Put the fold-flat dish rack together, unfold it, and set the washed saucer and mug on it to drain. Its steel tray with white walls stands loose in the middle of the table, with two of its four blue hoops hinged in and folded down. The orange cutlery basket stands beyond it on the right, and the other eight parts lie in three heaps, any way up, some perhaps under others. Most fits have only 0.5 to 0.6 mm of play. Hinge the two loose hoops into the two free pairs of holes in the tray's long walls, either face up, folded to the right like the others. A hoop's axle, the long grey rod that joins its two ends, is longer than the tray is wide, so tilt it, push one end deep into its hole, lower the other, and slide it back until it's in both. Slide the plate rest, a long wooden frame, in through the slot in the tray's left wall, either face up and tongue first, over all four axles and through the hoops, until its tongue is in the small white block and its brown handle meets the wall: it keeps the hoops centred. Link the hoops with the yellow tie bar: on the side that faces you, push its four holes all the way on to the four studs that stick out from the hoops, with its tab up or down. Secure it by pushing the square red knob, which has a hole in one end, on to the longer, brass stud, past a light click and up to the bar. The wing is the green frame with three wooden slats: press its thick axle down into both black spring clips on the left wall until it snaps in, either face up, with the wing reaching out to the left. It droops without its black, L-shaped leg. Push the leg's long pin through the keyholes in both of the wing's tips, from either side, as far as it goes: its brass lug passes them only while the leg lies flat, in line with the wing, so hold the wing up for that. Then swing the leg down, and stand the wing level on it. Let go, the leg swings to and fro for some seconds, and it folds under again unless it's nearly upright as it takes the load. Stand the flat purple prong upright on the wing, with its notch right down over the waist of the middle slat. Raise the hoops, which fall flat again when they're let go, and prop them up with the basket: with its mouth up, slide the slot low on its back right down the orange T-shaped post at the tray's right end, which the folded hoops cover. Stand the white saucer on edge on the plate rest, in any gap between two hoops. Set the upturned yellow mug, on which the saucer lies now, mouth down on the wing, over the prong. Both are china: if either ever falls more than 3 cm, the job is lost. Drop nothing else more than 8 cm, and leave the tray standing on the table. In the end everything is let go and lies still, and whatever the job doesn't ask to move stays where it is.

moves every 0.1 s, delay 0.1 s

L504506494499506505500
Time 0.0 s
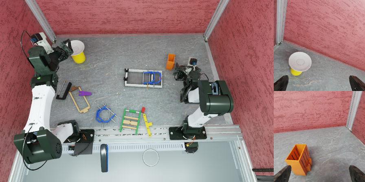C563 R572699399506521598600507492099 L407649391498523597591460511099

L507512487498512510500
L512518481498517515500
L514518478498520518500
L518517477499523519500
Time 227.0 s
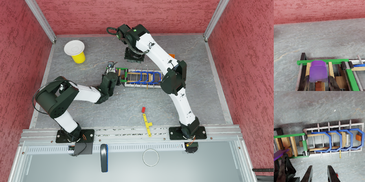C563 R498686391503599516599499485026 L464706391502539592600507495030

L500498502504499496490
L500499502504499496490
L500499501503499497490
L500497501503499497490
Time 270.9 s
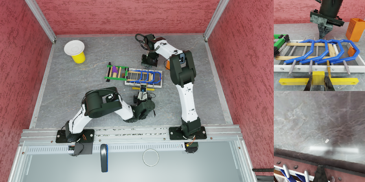C563 R514725408477597498597523491000 L509717369506521598600504494017

hold
L501501500
L501501501
hold
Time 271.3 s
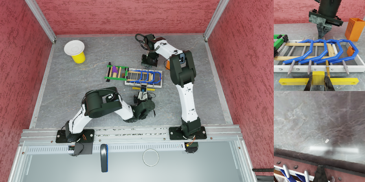C563 R514725408477597498597523491000 L510717369507521598600504492017

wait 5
L499500501
L500500502
L500500502
L500500502
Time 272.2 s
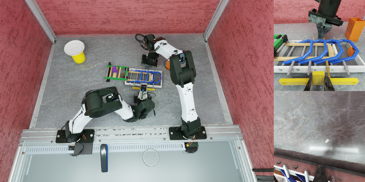C563 R514725408477597498597523491000 L509718370507521597600504492017

hold
L501499502
hold
L501500502
L501499502
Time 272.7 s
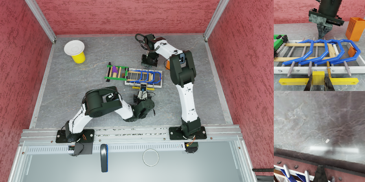C563 R514725408477597498597523491000 L509718370507521597600504492017

L501499502
L501499502
L501499503
L501499503
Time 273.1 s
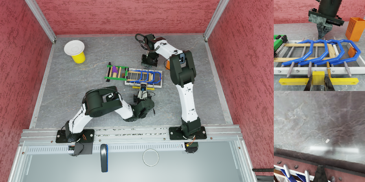C563 R514725408477597498597523491000 L509718371507521597600504492017

L501499504
L501499504
L501499504
L501499504
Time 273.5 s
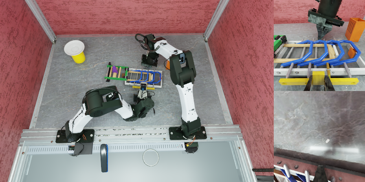C563 R514725408476597498597523491000 L509718372507521597600504492017

L501500503
L501500503
L501499504
L500499504
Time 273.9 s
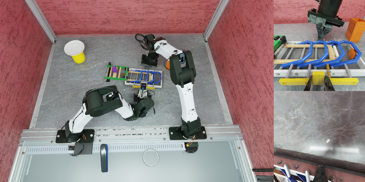C563 R514725408476597498597523491000 L510718372507521597600503492017

L500499503
hold
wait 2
L501500503
L502500504
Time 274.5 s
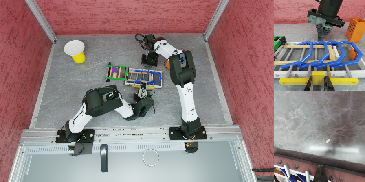C563 R514725408476597498597523491000 L509718373507521597600504492017

L502500504
L501500505
L501500505
L501500505
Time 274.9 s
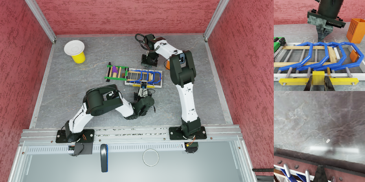C563 R514725408476597498597523491000 L510718374507521597600504492017

L501500505
L501500505
L501500503
L500500502
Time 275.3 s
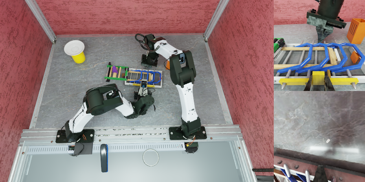C563 R514725408476597498597523491000 L510718375507521597600504492017

L500500503
L500500502
L500500502
L500500502
L500500502
L500500502
L500500502
L500500502
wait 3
L501500500
L501500498
L501501498500500500514
L501500498500500500512
L501500498500500500510
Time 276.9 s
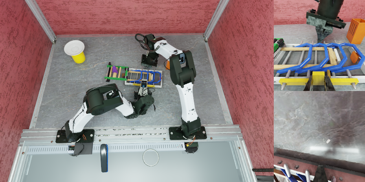C563 R514725408476597499597524491000 L510718377506521597600504493028

L502500494
L504500491
L504500490
L501493480498501502500
L498487470497500503500
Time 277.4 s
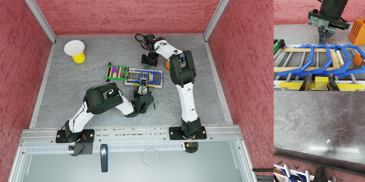C563 R514725408476597499597524491000 L509718377506521598600504493028

L496484460492501505500
L493480457488501504500
L491481464487500503500
L490487469486500503500
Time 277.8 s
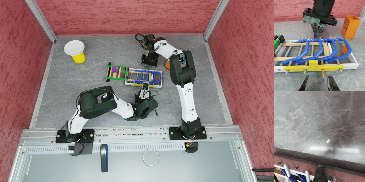C563 R514725408476597499597524491000 L512714367510529595599505489028

L491497469483501505500
L491502466480502506500
L490502461477503507509
L489501458475504507509
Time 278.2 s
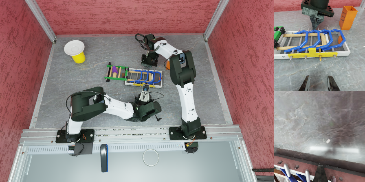C563 R514725408476597499597524491000 L512713357511547588599505485031

L487501459475504507507
L486501462477503507500
L487500467481502506500
L488502474485502505500
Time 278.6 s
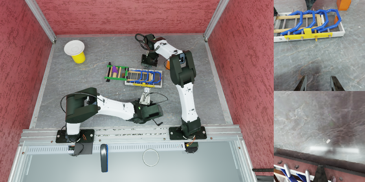C563 R514725408476597499597524491000 L512715348512564576598504481038

L489502479489501504500
L491501484491501503500
L494498486494501502500
L496497487495501501500
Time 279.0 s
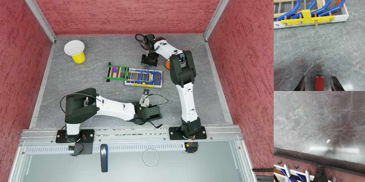C563 R514725408476597499597524491000 L510718342510573567598506479038

L496497488496501501500
L496498489496501501500
L496497491496501501500
L496496493
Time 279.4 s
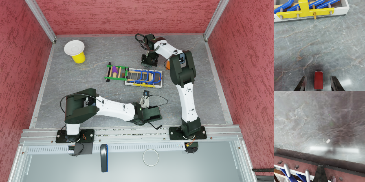C563 R514725408476597499597524491000 L510720340511577563597505478038

L496495494
L496494495
L495493496
L495493497
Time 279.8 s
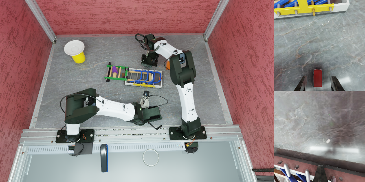C563 R514725408476597499597524491000 L510721339511578562597505477038

L496493497
L498492498
L499492500
L500495501
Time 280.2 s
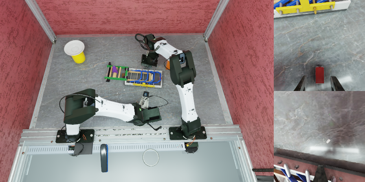C563 R514725408476597499597524491000 L509719338510578562597505477038

L500498501
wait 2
L501508501
L502514501501500499500
L503519501
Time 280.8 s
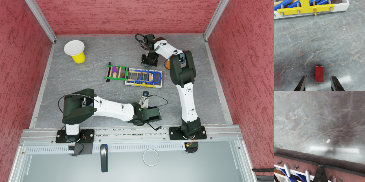C563 R514725408476597499597524491000 L510719338512578562597504477038

L501523500
L498525500
L497526500501500503500
L496525500501500503500
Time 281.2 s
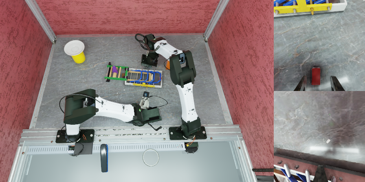C563 R514725408476597499597524491000 L511721338513577562597502477038

L496524500501500503500
L494524500501500504500
L493523500501500504500
L493521500501500504500
